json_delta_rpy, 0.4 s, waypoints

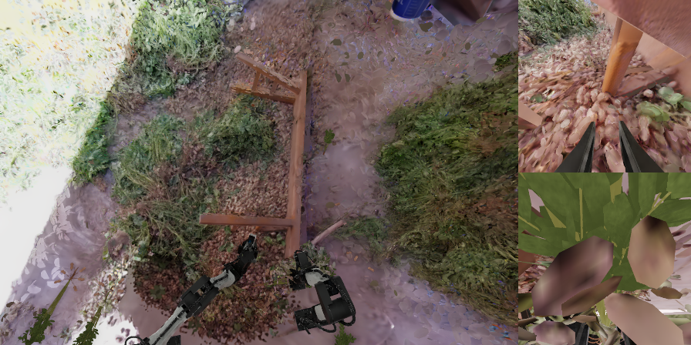R 174 -266 80, 2 42 -91, -100 3 0, 29. L 406 -127 57, 79 -43 -43, -49 -87 -3, 31. Camera 70 -101 1520, 44 -8 -89, -18 -98 0

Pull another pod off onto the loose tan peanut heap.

{"right": {"position": {"x": -0.2, "y": 0.0, "z": -0.1}, "grip": 0.00}, "left": {"position": {"x": -22.8, "y": 11.7, "z": 37.1}, "rotation": {"roll": -1.1, "pitch": 1.5, "yaw": 1.7}, "grip": 0.34}}
